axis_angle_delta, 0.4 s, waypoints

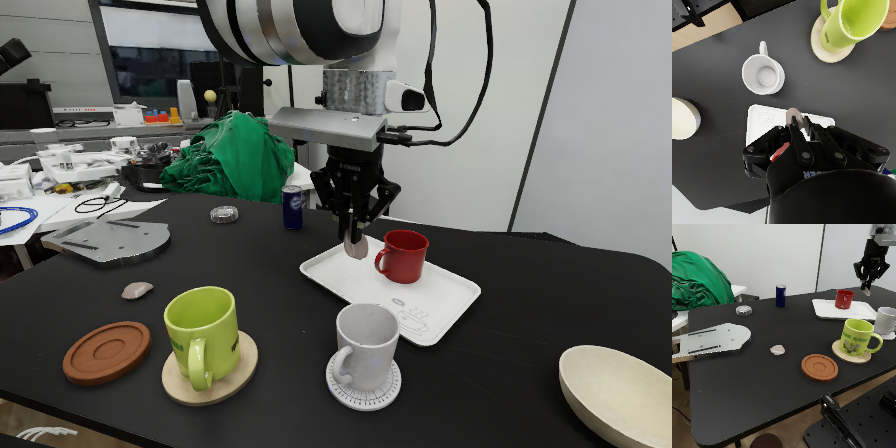R 461 -200 171, -2 0 -100, 37 93 0, 19. Camera 33 -261 392, 89 17 -43, 20 -98 3

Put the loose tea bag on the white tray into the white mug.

position: -8.1 -3.1 0.8; rotation: -0.02 -0.18 0.98 3.9; gripper: 0.0
